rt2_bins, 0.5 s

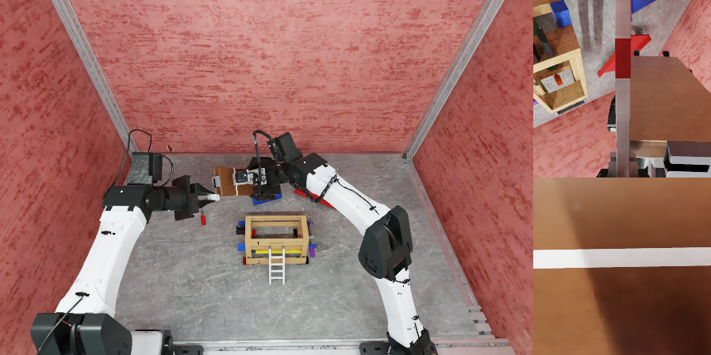R 445 82 198, 32 65 -69, 85 12 51, 82. L 333 187 275, 44 -67 -60, 87 14 48, 15. Camera -101 51 885, 63 -2 -77, -1 -100 1

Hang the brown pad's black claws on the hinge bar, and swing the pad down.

0 128 128 128 128 128 128 144 134 129 131 128 128 128 255
